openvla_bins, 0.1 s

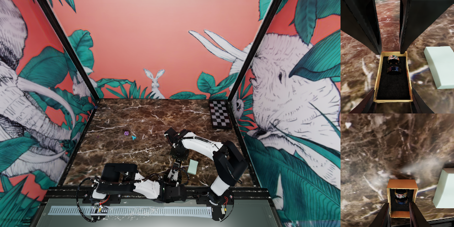R 50 273 839, -2 66 75, 95 25 -19, 26. L 34 337 831, 30 -38 88, 94 27 -20, 46. Camera 874, 1 -64 -77

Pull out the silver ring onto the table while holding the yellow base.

128 128 128 128 128 128 69 128 128 128 128 128 128 110
